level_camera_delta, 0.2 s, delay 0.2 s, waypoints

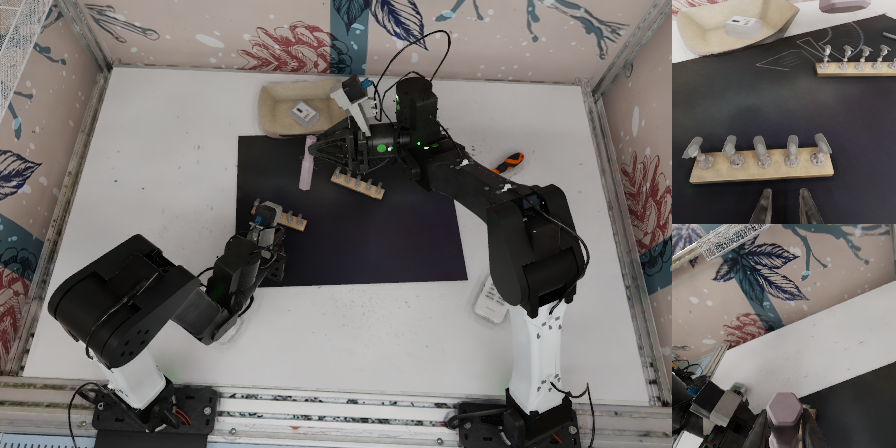R -22 704 468, -99 11 -5, 1 44 90, 19. L -96 857 374, 35 43 83, 92 0 -39, 17. Camera 891, 2 91 42, 100 -2 0

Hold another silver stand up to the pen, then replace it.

R501501500500500500487 L507510507497495502501
